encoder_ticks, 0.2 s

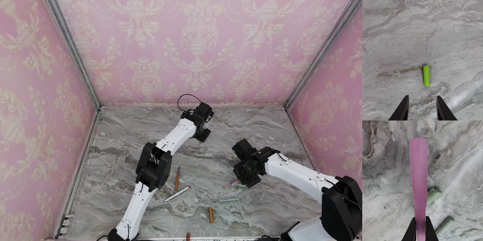R joints 30 89 58 -52 2 91, 250 -172 59, 12 2 -99, -87 -47 -11, 10. L joints -34 138 126 -53 1 5, 474 -11 75, 35 -23 -91, -61 -79 -3, 34. Camera -93 111 891, 63 -3 -78, -2 -100 2
2384,3062,2705,1457,2076,3083,10,1666,3616,3476,1449,2054,2110,34

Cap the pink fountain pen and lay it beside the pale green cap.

2335,3117,2780,1426,2064,3233,4,1666,3630,3478,1455,2066,2082,33
